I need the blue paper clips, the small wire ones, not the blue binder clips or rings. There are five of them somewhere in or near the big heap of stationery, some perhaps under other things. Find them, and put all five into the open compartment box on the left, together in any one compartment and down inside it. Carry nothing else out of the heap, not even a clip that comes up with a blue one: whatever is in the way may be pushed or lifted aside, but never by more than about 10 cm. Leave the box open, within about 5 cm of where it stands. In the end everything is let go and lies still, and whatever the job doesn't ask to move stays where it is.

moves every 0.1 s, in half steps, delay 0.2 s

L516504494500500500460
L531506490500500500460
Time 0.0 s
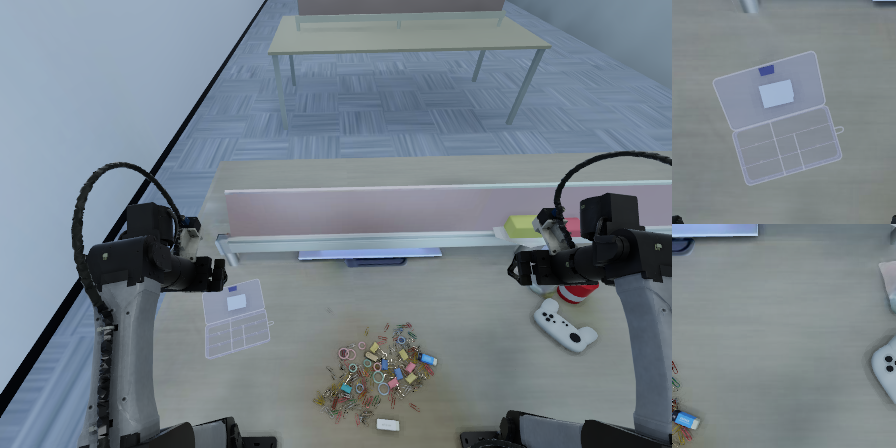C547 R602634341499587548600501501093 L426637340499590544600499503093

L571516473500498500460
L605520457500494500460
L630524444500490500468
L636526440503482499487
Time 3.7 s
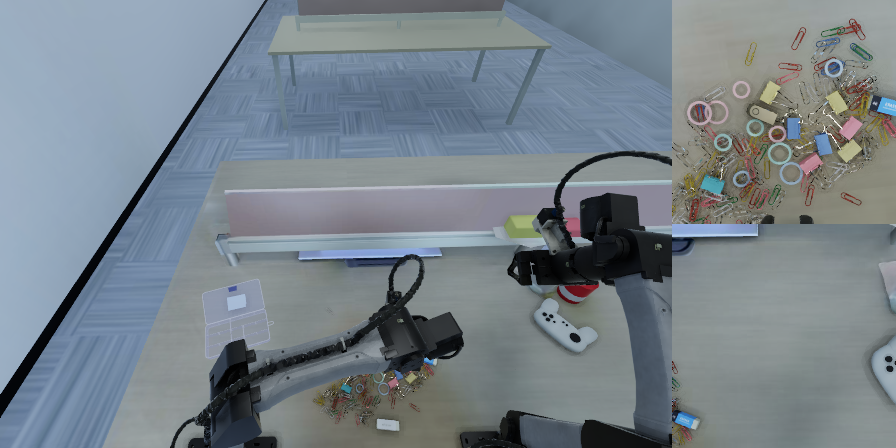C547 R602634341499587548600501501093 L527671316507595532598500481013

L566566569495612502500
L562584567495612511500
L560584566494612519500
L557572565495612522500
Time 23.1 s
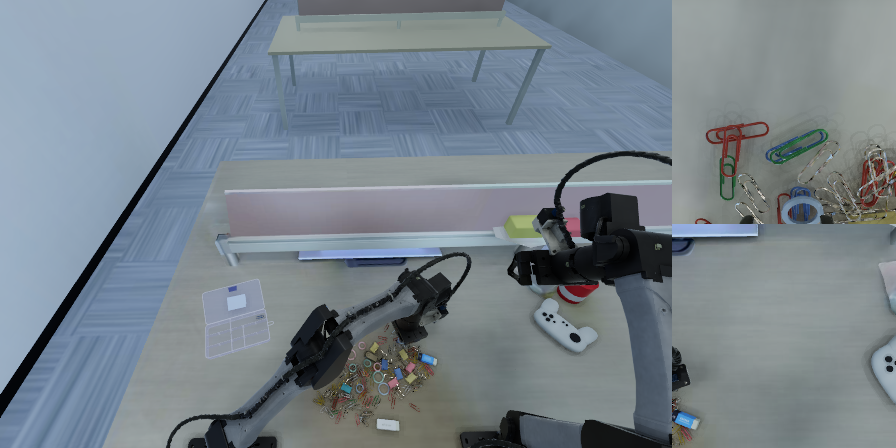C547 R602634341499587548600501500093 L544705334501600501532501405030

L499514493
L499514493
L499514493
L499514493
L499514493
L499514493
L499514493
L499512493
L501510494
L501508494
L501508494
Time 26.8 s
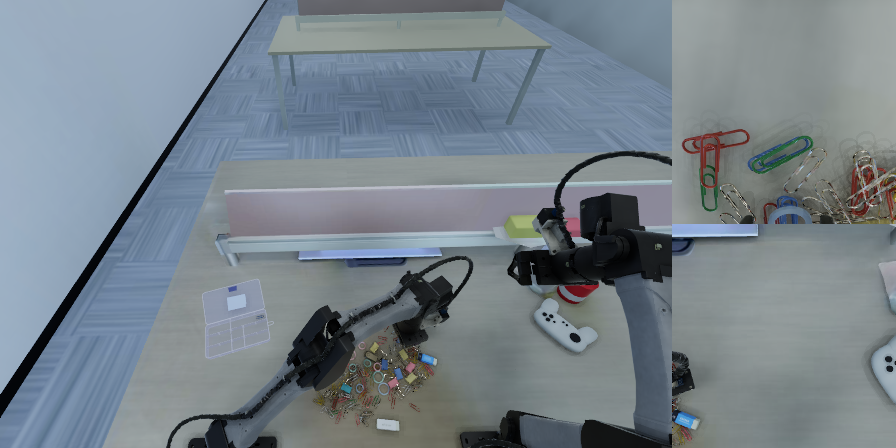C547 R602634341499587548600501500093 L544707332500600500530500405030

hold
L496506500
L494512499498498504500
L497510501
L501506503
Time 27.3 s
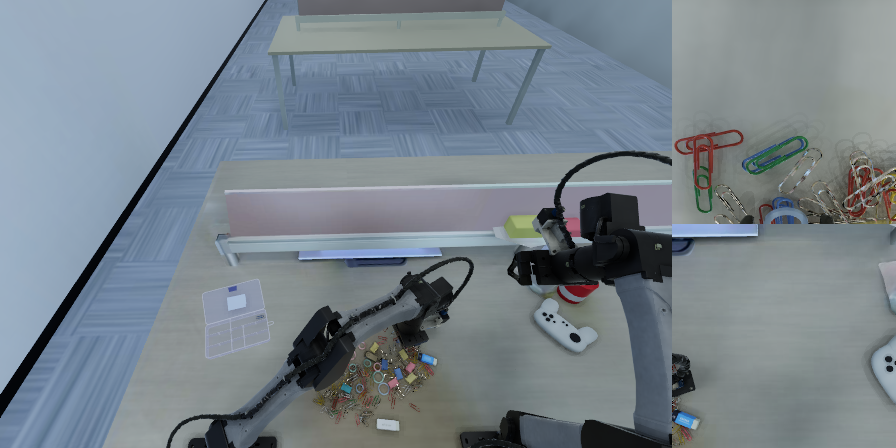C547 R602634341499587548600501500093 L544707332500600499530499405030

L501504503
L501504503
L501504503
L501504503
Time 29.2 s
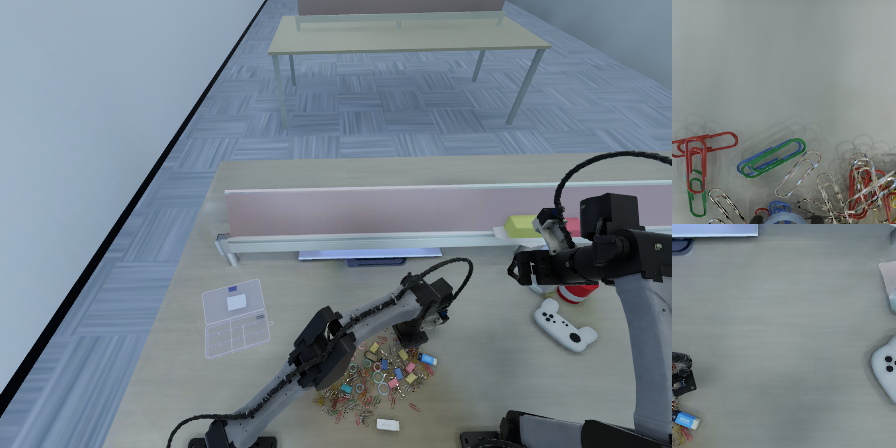C547 R602634341499587548600501500093 L544708331499600498531498405021

L497502503502500501495
L497502503502500501495
L498490504503500499505
L502478505504500495500
L508450508509500491500
L510424511512500483500
L507410523514500482500
L505398533515500481500
L491406559515502481500
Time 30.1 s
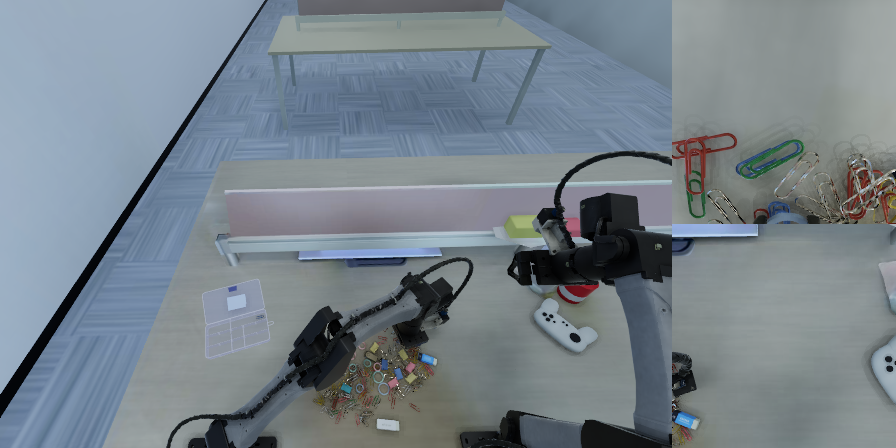C547 R602634341499587548600501500093 L544707332500600499531499405019

L479420587514502482500
L467462588509502491500
L466498577504502495500
L474532539498506504500
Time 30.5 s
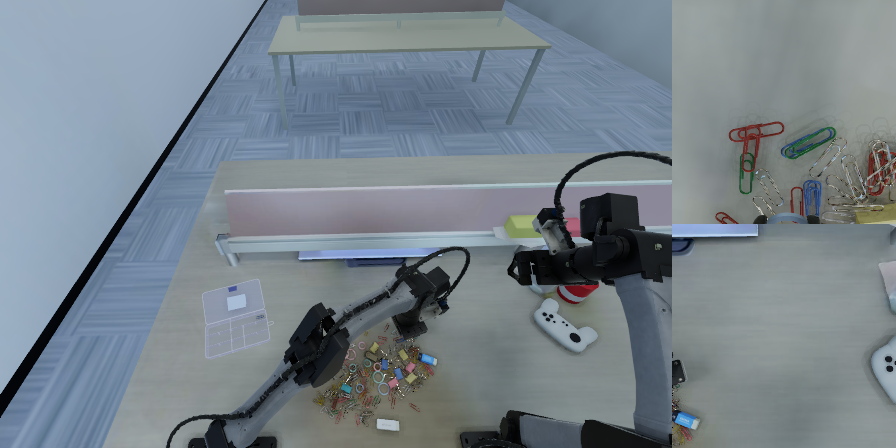C547 R602634341499587548600501500093 L543701339506600502532500405019

L483556510493508510500
L493540497494508508500
L497514497497506503500
L502488501
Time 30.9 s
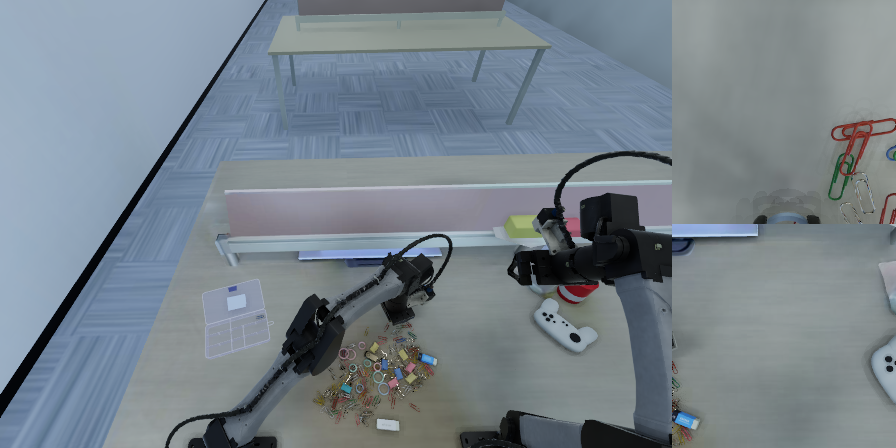C547 R602634341499587548600501500093 L538708346503600501533500406019

L502488501
L502486501
L501486498
L501486498
L501488498
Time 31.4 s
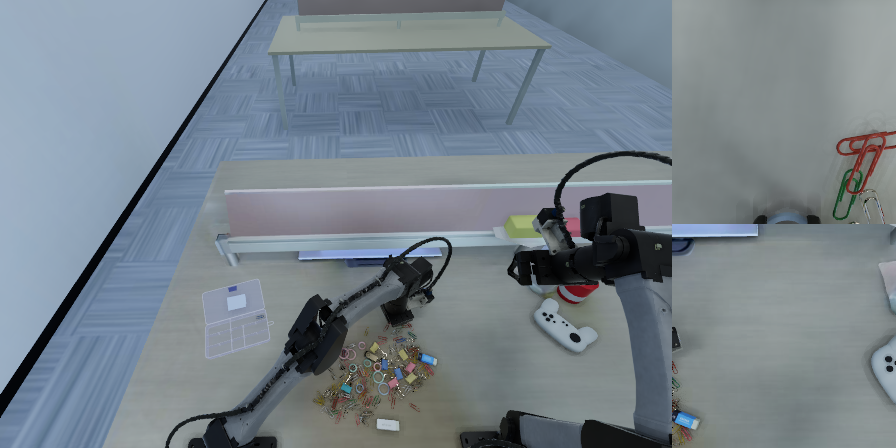C547 R602634341499587548600501500093 L538709347503600501533500405019

L501486498
L501486498
L501486498
L501488498
L500488500
L500488500501504498514
L501488498501504498510
L501488498501504498505
L501488498
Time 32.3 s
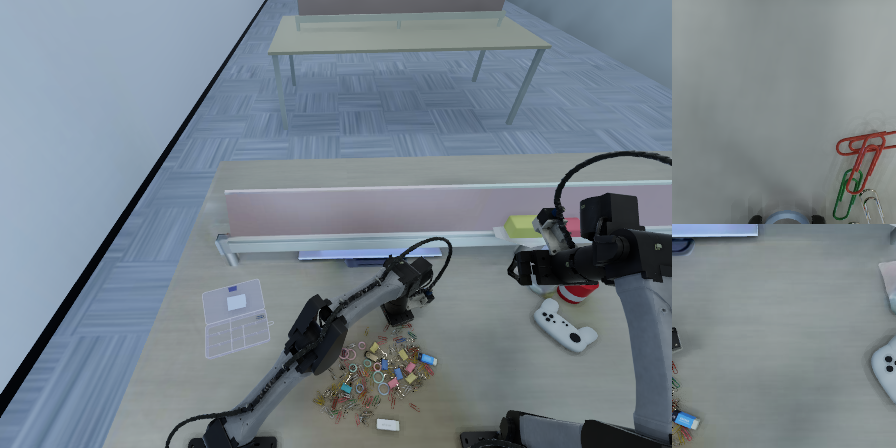C547 R602634341499587548600501500093 L538709347503600501532500405027

L500488500
L500488500
L501488498
L504466502504502495500
L507446503507502490500
L508426506510502487500
L510406507512502483500
L517404481510502487500
L521410453509502491500
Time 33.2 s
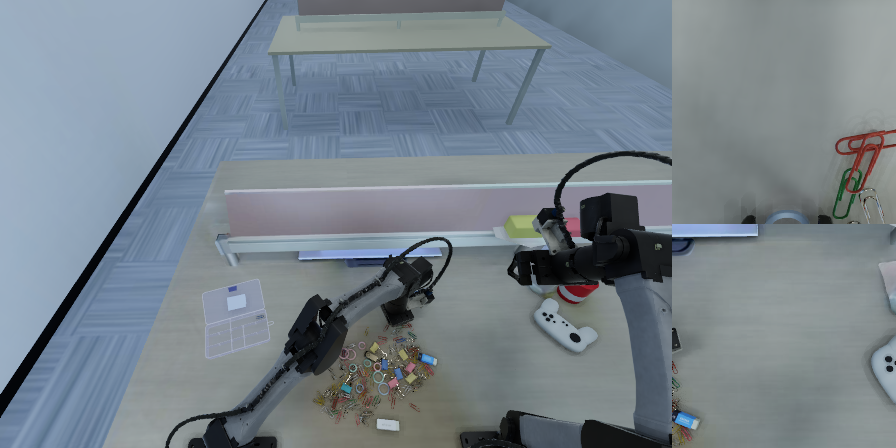C547 R602634341499587548600501500093 L539707347503600501532500405029

L524422427508502492500
L522434411505500494500
L513468442503498497500
L505498478503494499500
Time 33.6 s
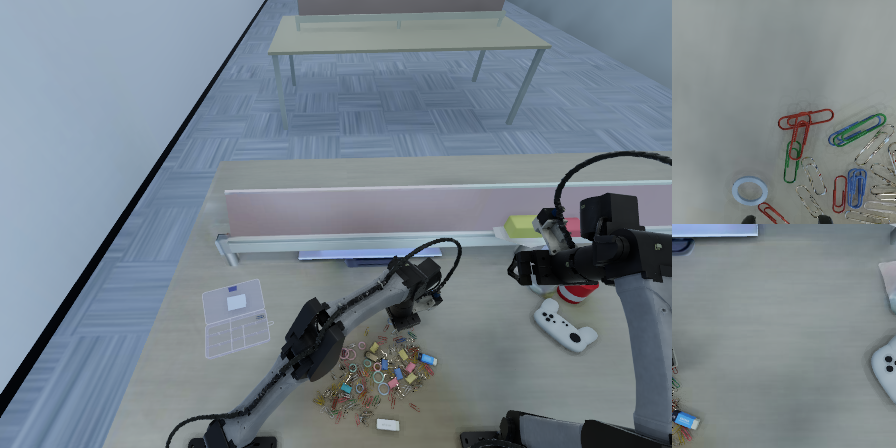C547 R602634341499587548600501500093 L541701339505600502529500404029

L501500503503494499500
L494494513503494499500
L495492511
L495492511
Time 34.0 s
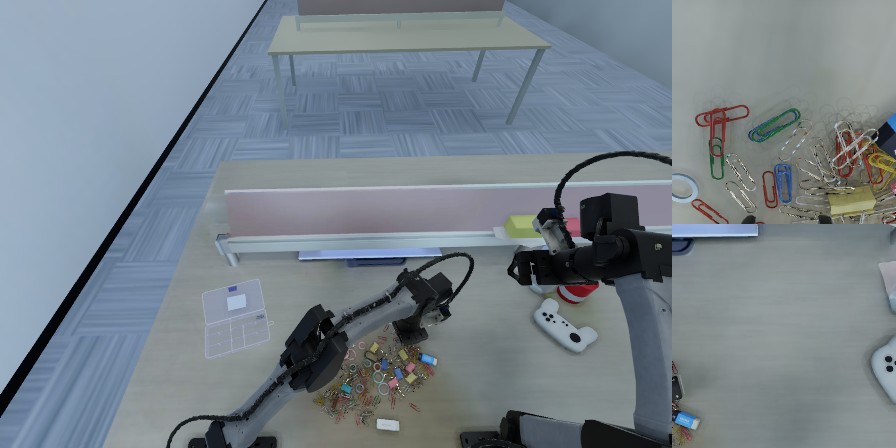C547 R602634341499587548600501500093 L544701332504600501528500404029

L495492511
L495492511
L495492511
L495492511
L495492511
L495492511
L496492509
L498492505
L501492503
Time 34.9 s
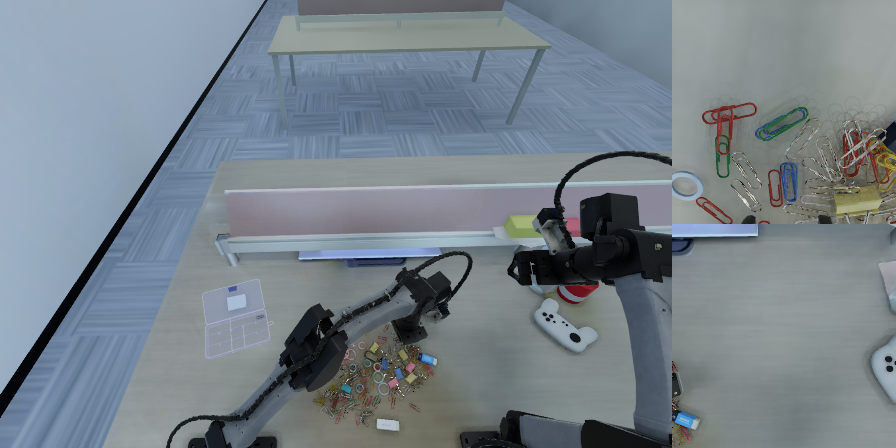C547 R602634341499587548600501500093 L543701333504600501530500405029

L502492501
L502492501
L501492503
L502492501
L502492501
L502492501
L502492501
L502492501
L502504501500500500484
L504512500499502502484
L504518500498502504491
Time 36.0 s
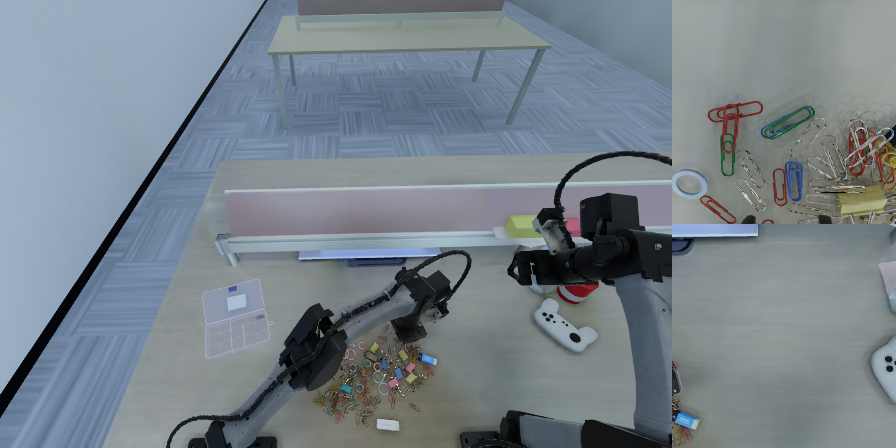C547 R602634341499587548600501500093 L543701333504600502530500405025

L505524498
L502526496498502505500
L502524495497502507500
L504522495498504505500
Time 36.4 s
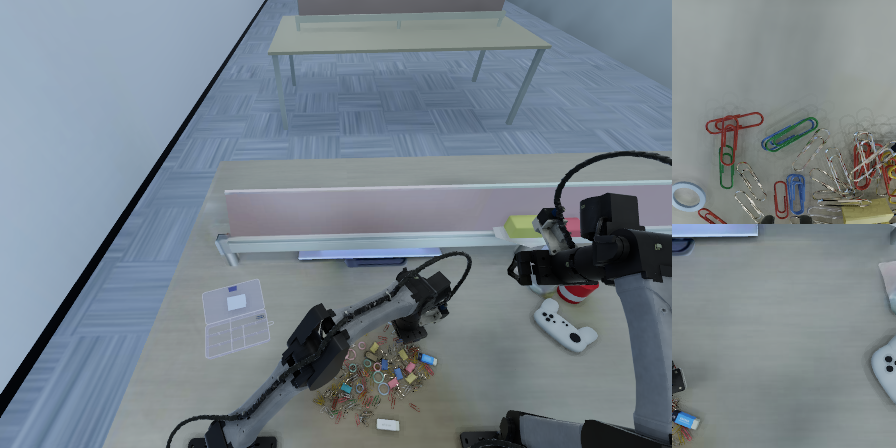C547 R602634341499587548600501500093 L543704333503600501530500405013

L503520493495504506500
L498514490496504505500
L500508491
L498504490
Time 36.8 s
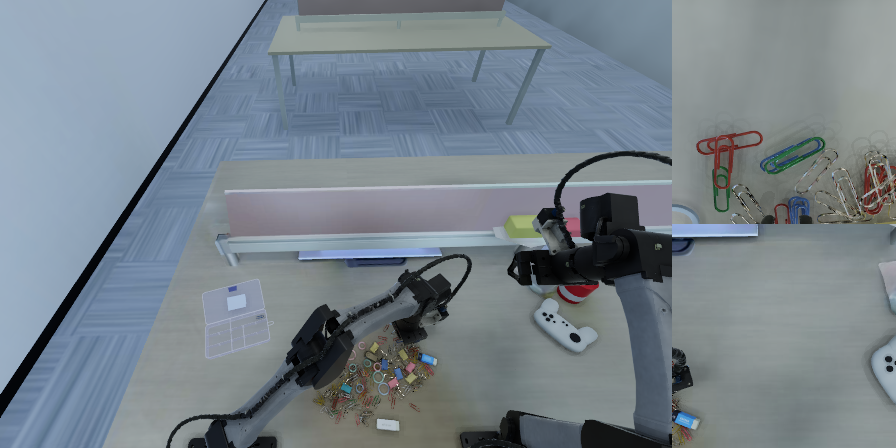C547 R602634341499587548600501500093 L544707334501600500530500405013

L498504490
L498504490
L498504490
L497504492
L496504494
L497504497
L497504497
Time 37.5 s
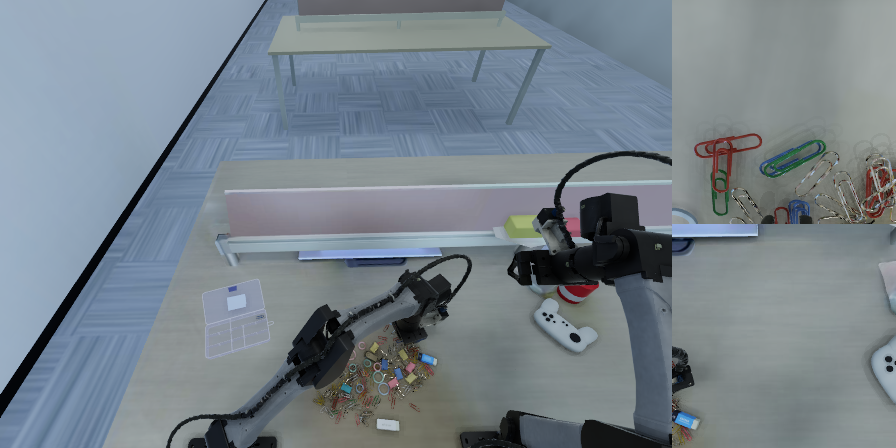C547 R602634341499587548600501500093 L544707334501600500530500405013

L497504497
L499504497
L499504497
L499504497
L499504497
L499504497
L499504497
L499504497
hold
L500504496
L502504495
L502504496
L502504496
L502502496
L503500497
L503500497
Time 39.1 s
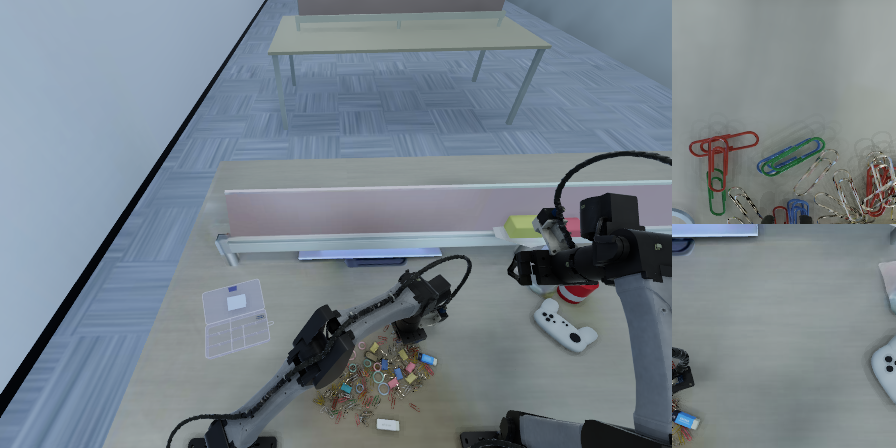C547 R602634341499587548600501500093 L543707333500600499529499404013

L503500497
L503500497
L503500497
L503500497
L503500497
L503500497
L503500497
L503500497
L504500495
L504500491
L504500491
L503500493
L502500495
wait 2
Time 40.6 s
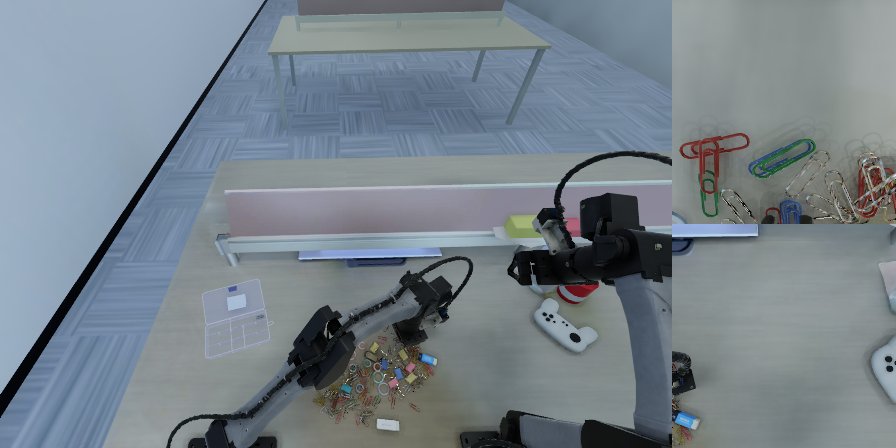C547 R602634341499587548600501500093 L544707333500600499529499404013

hold
L502502501
L501502503
L501508503499498502500
L499514502
L499514502
L501508503
L501508503
L501508503
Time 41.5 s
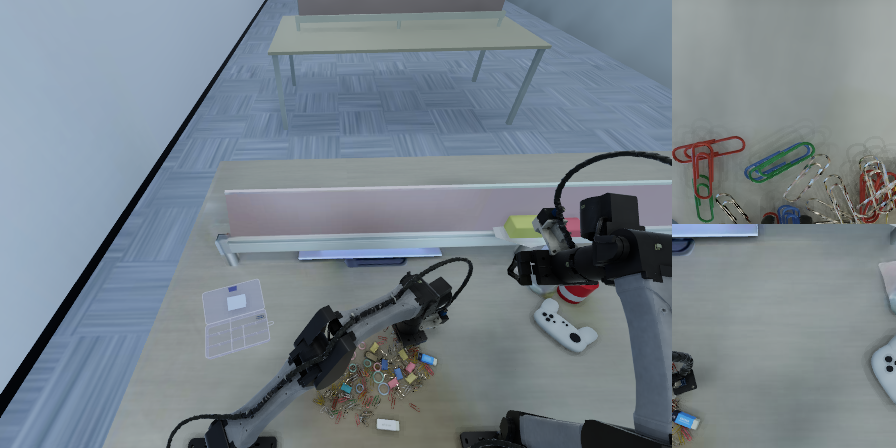C547 R602634341499587548600501500093 L543708332499600499529499404013

L501508503
L501508503
L501508503
L501508503
L501508503
L501508503
L501506503
L499506502
L499506502
L499506502
L499506502
L501504503500500500488
L501502503500500500488
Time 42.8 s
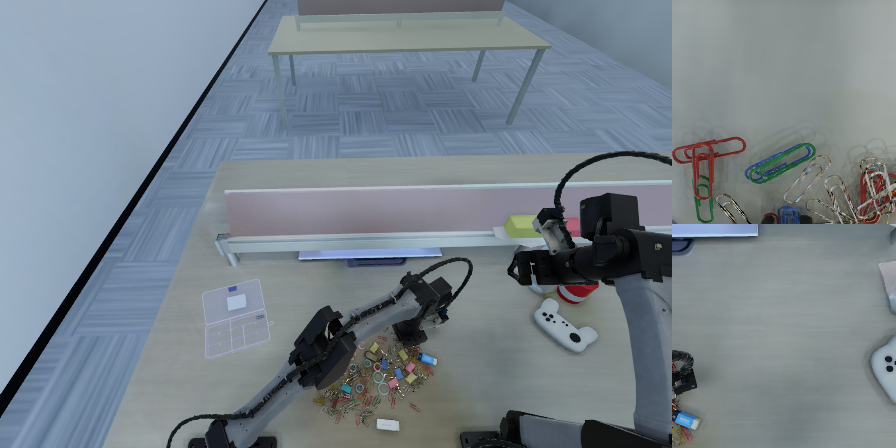C547 R602634341499587548600501500093 L543708332499600499529499404013

hold
hold
hold
hold
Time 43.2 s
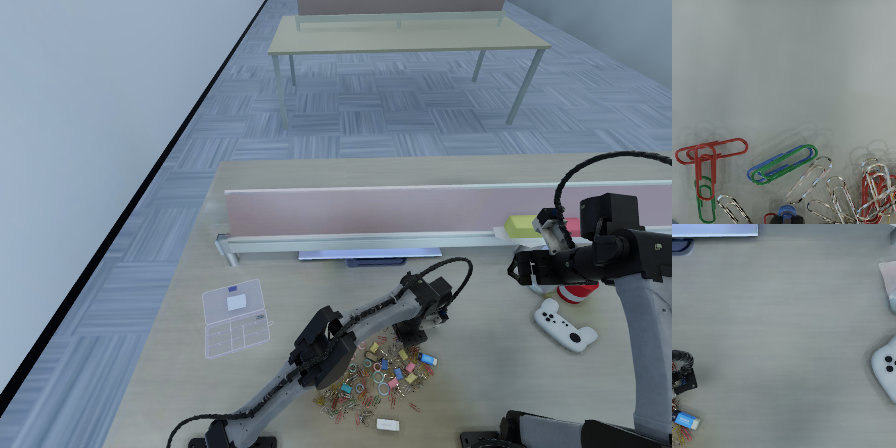C547 R602634341499587548600501500093 L544708333499600499529499404005

L504480502502500496496
L508460506506500492496
L512434508508500486496
L514406508513500482496
L516392509514500478496
L517380510515500476496
L512414508510500483496
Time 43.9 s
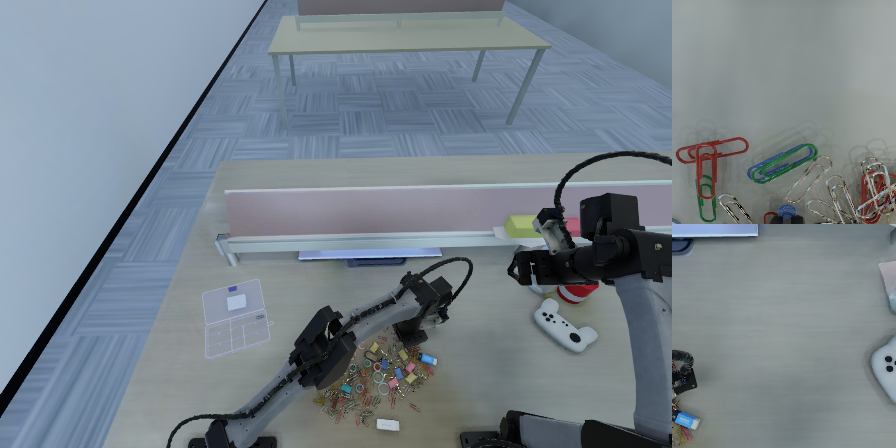C547 R602634341499587548600501500093 L544707333500600500529500404005

L506458505506500492496
L504474502
L502474501
L504474502
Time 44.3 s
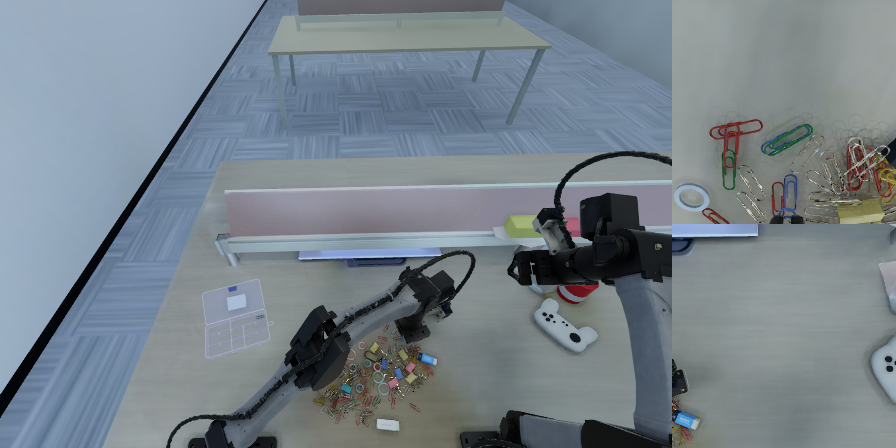C547 R602634341499587548600501500093 L545701334504600502529501404005

L504474502
L504474502
L502474501
L502474501
L502474501
L502474501
L502474501
L502476501
L502474501
L502476501
L501464503503500493496
L498452504507500490496
L467436510508500486496
L438420516512500483496
L398418527515500481496
L375426545521500479496
L356448552522502481496
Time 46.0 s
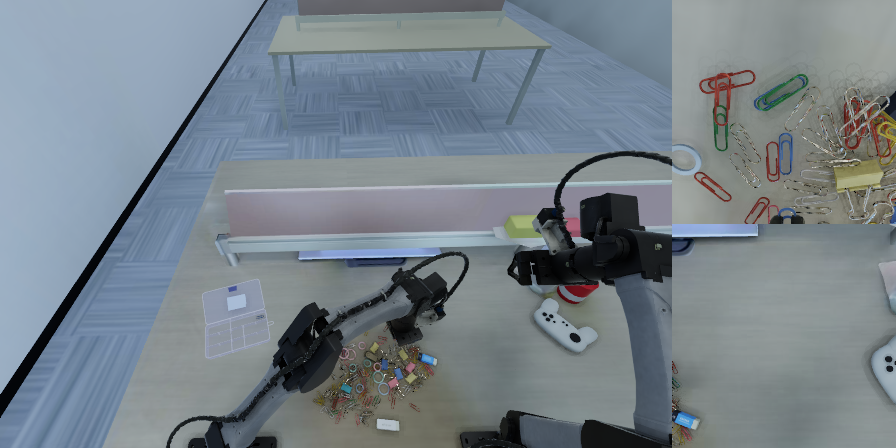C547 R602634341499587548600501500093 L537699332503600502530501405005

L356464552520504485496
L360474549521508487496
L359476547524510491496
L353476544525510494496
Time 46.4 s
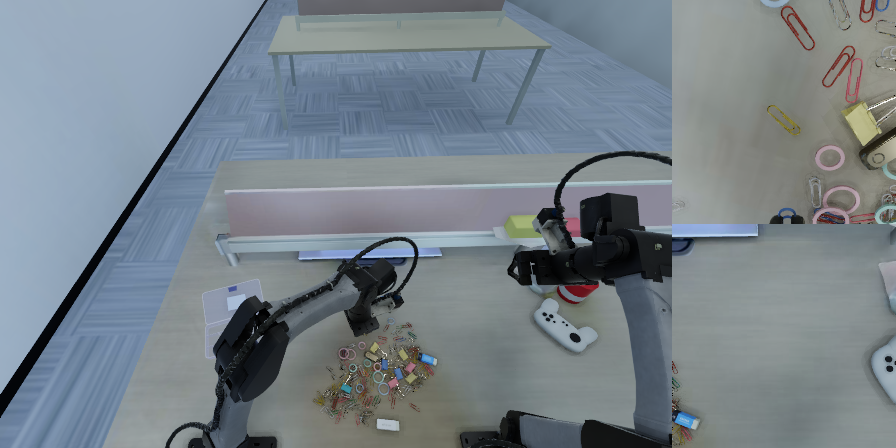C547 R602634341499587548600501500093 L511693337507600507534504406005

L349474544526510496496
L344476544524510500496
L341478543523512503496
L338482539520512509496
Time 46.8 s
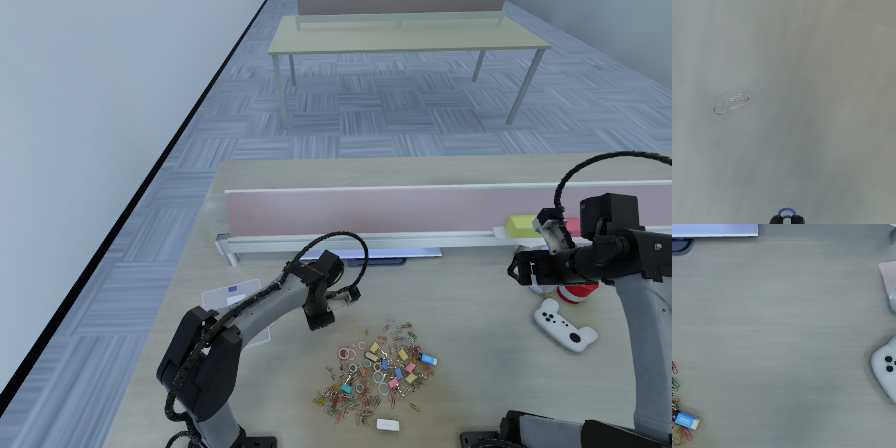C547 R602634341499587548600501500093 L484693342508599513536510407005

L336484534519514511496
L336492528511514514496
L336498523506516516496
L372526513494518513496
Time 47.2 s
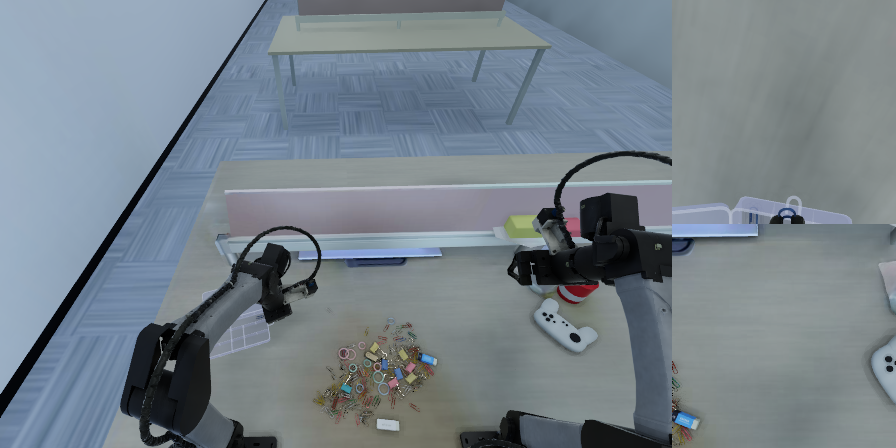C547 R602634341499587548600501500093 L456692348504598519538516409005

L403556501481518509496
L451562496478518505496
L479548497482514501496
L494520504494510499496
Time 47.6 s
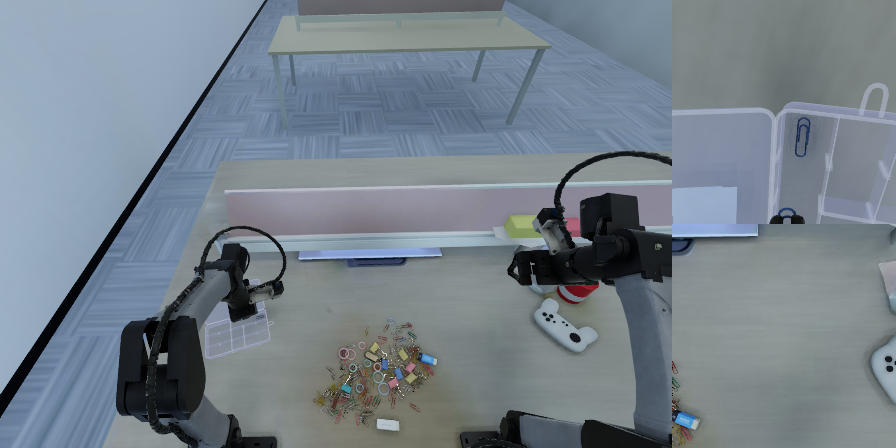C547 R602634341499587548600501500093 L434698349498599512536512407005

L495510506496506498496
L496506505
L497506503498504499496
L497500503
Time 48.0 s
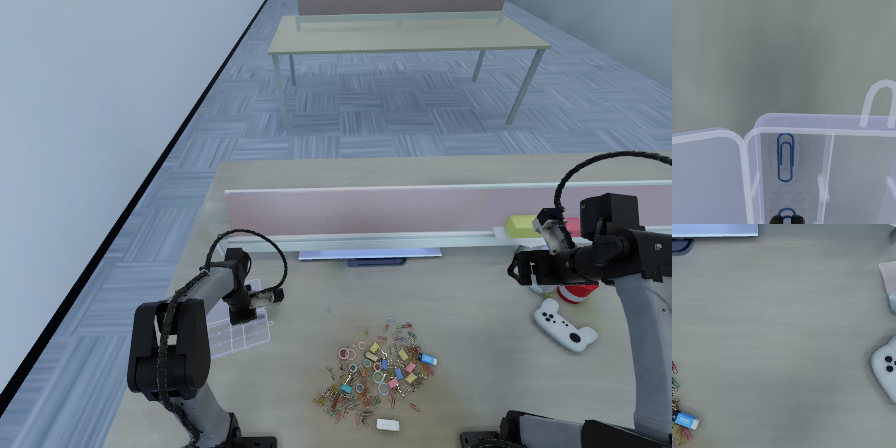C547 R602634341499587548600501500093 L434705348499600504531504405005

L497498503
L496496505
L496496505
L496496505
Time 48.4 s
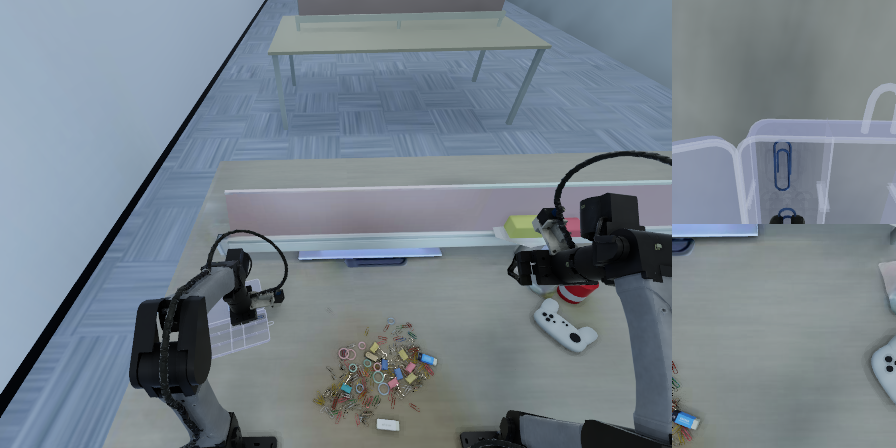C547 R602634341499587548600501500093 L434706348499600503530503405005

L496496505
L496494505
L497494503
L497494503
L497494503
L497494503
L497494503
L498494504
L500494504
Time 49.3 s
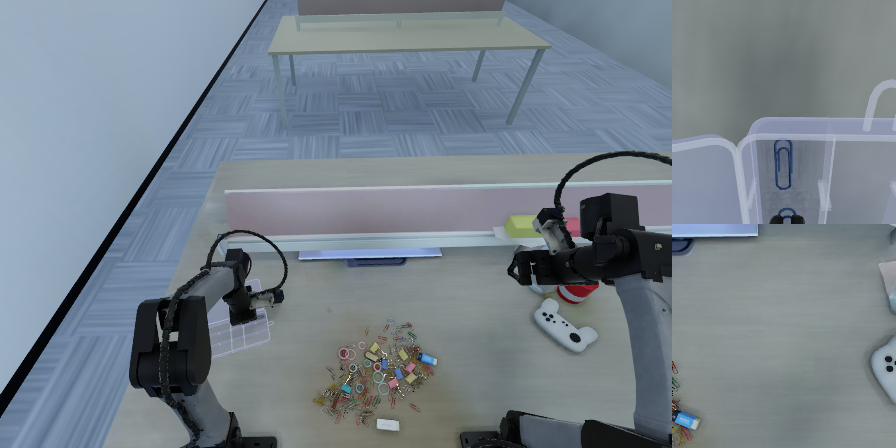C547 R602634341499587548600501500093 L433706348499600503530503405005

L501496503
L501496503
L502496501
L502496501501500498514
L502496501501498498508
L501496503501498498505
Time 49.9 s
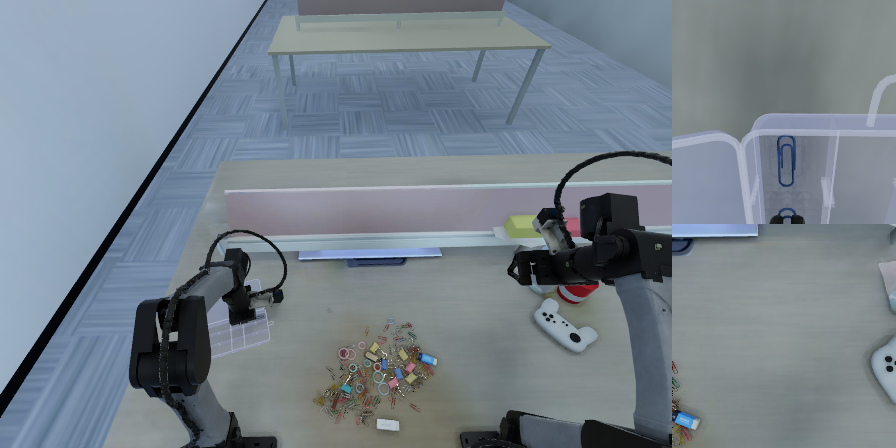C547 R602634341499587548600501500093 L433706348498600503530504405007

L502496501
L502496501
L502498501
L502498501
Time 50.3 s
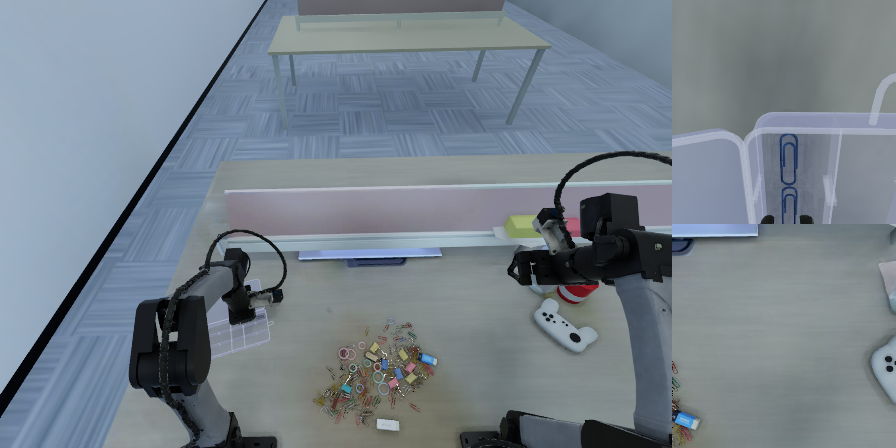C547 R602634341499587548600501500093 L433705348498600504530504405013

L503470508512500499500
L502442516522500501500
L507428518526500501500
L511426516529500500500
L554436507526500496500
L593444498523500493500
L646462486515498487500
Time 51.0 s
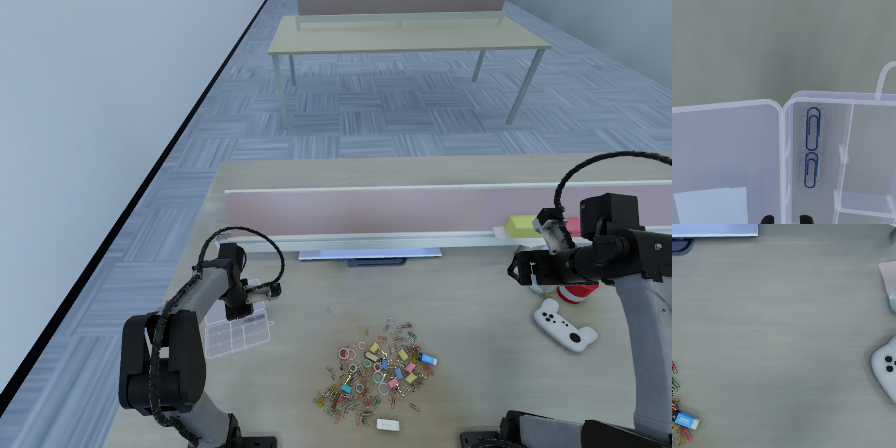C547 R602634341499587548600501500093 L433695351498599517530517406013

L674482473506496483500
L681496467497490481500
L680500464491486481500
L679500468488482484500
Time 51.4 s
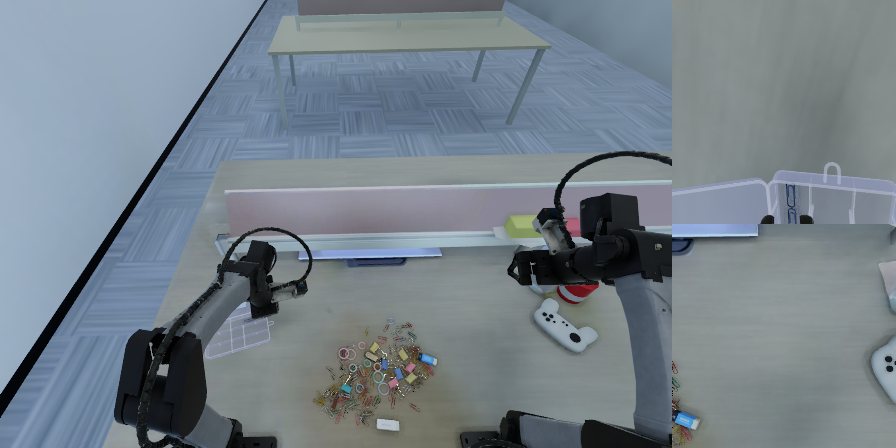C547 R602634341499587548600501500093 L456690349504597523525521405013

L680500471487482485500
L679500468485482489500
L675500462484482491500
L672502463485482495500
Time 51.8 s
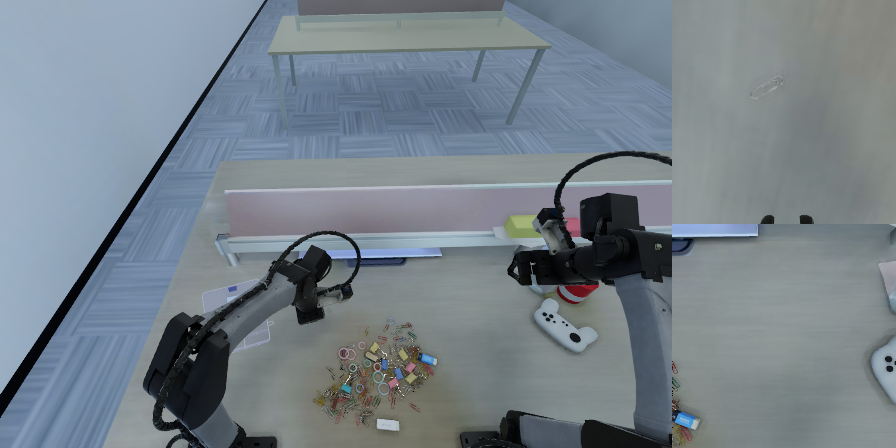C547 R602634341499587548600501500093 L487690345510598518525515404013

L669502459484482497500
L666504458485484500500
L662508456484484502500
L633530457483486510500
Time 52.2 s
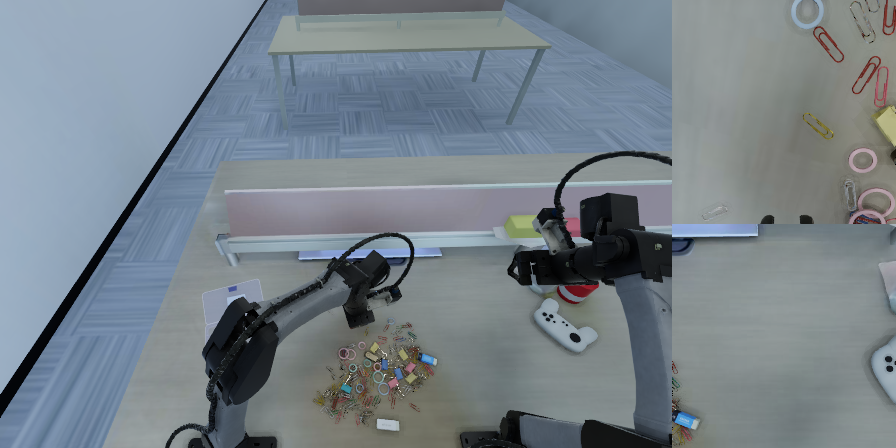C547 R602634341499587548600501500093 L517690341513598513527509404013

L606552458480486515500
L552562462480488520500
L510562467482488520500
L486538472486492518500
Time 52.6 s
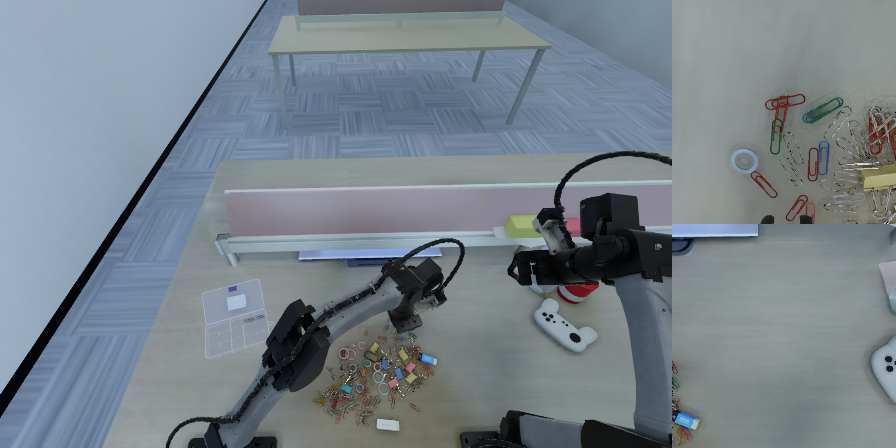C547 R602634341499587548600501500093 L543694338513599509530505405013

L489516480491494509500
L497504488496496505500
L499504488
L500504489
